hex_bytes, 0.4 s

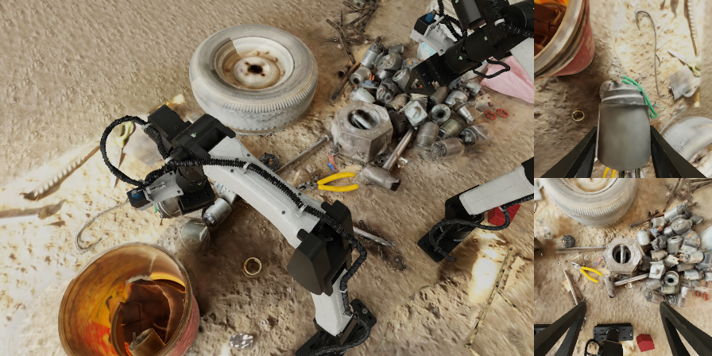R 361 564 620, -27 88 38, 80 -2 60, 94. L -174 653 361, -33 94 9, -44 -24 87, 62. Camera 895, 0 85 53, 100 0 0

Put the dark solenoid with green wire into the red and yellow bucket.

8008008008008008000009DB6BD72C83F7A886EA06
